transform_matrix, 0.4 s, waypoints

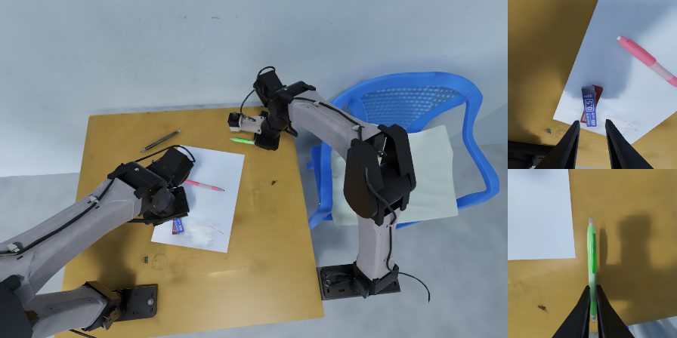R 405 -84 43, 7 26 -96, 96 -26 0, 9. L 210 163 52, 0 1 -100, 23 -97 -1, 37. Camera 59 -4 729, 36 -8 -93, -9 -99 5
right matrix: 0.255 0.964 0.069 0.405 0.929 -0.264 0.260 -0.084 0.269 -0.002 -0.963 0.043; gripper: 0.009
left matrix: 0.973 0.229 -0.002 0.210 0.229 -0.973 0.006 0.163 0.000 -0.007 -1.000 0.052; gripper: 0.037

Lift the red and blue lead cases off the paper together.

right matrix: 0.263 0.963 0.052 0.404 0.931 -0.268 0.249 -0.085 0.254 -0.017 -0.967 0.034; gripper: 0.000
left matrix: 0.972 0.237 -0.008 0.208 0.237 -0.972 0.006 0.164 -0.006 -0.008 -1.000 0.046; gripper: 0.042
